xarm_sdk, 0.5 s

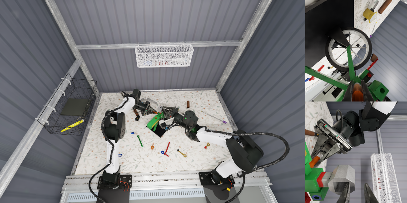R 361 -4 238, 68 74 0, 0 0 100, 23. L 410 47 135, -12 -88 -47, 54 -45 71, 12. Camera -118 74 898, 64 -1 -77, -3 -100 -1
right.set_servo_cartesian([361.0, -4.3, 238.4, 90.1, -0.1, 137.5])
right.set_gripper_position(208)
left.set_servo_cartesian([410.2, 47.3, 135.1, 123.4, 32.0, 11.3])
left.set_gripper_position(114)

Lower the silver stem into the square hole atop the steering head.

right.set_servo_cartesian([361.0, -4.3, 238.2, 90.1, 0.0, 137.5])
right.set_gripper_position(195)
left.set_servo_cartesian([412.9, 49.4, 136.3, 125.3, 29.5, 13.0])
left.set_gripper_position(0)
